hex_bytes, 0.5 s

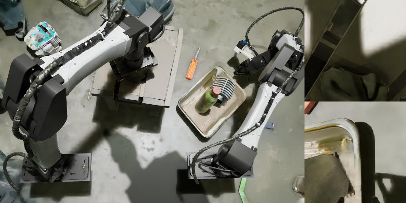R 421 949 421, -51 86 -6, 72 46 52, 29. L -29 688 303, 1 100 4, 91 -3 42, 86. Camera 1036, 4 96 28, 100 -4 0

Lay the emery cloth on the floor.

800800800800800800B307F87F28597FA7FD7FF26D
